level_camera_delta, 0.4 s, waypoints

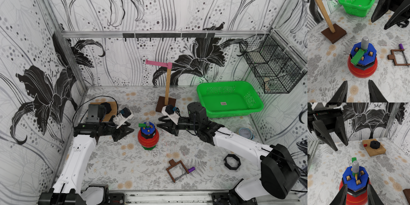R 30 677 429, -92 31 25, 27 0 96, 33. L -115 689 409, 70 60 39, 48 1 -88, 31. Camera 919, 0 78 63, 100 0 0

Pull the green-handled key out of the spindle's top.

R499500499500499500499 L505493495500504497499
